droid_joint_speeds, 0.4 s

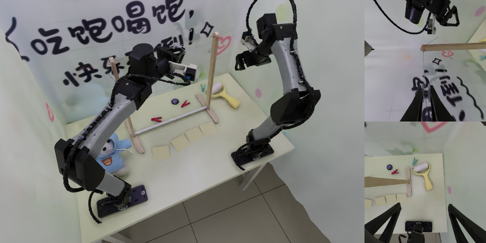R joints -14 77 97 -83 -7 -12, 277 -357 302, 47 0 -88, 0 -100 0, 93. L joints -49 80 83 -4 11 90, 277 -55 445, 51 -86 -2, -1 1 -100, 15. Camera -295 157 878, 55 -20 -81, -35 -94 0

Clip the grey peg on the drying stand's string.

[0.00, 0.00, 0.00, 0.00, 0.00, 0.00, 0.00, 0.00, 0.00, -0.01, 0.02, 0.00, 0.00, 0.89]
